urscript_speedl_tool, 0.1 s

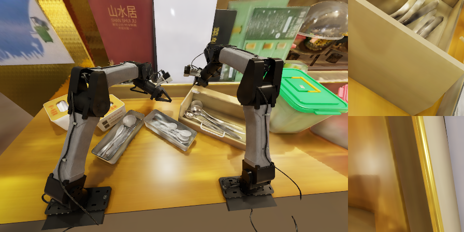R 138 423 611, -39 88 27, 12 -24 96, 0. L -11 423 473, 86 46 -23, -4 -39 -92, 0. Camera 543, 2 76 65, 100 -3 0

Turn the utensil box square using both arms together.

speedl(in_tool([0.000, 0.000, 0.000, 0.00, 0.00, 0.00]), a=5) # right
rq_move(255) # right
speedl(in_tool([0.000, 0.000, 0.000, 0.00, 0.00, 0.00]), a=5) # left
rq_move(255) # left
